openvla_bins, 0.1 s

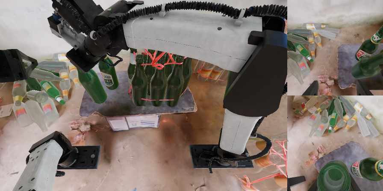R -208 -112 423, -65 9 75, 46 -74 49, 32. L -328 -87 346, -2 -34 94, 100 -6 0, 56. Camera 543, -3 -56 -83

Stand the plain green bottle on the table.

128 129 130 128 128 128 0 128 128 128 128 128 128 152
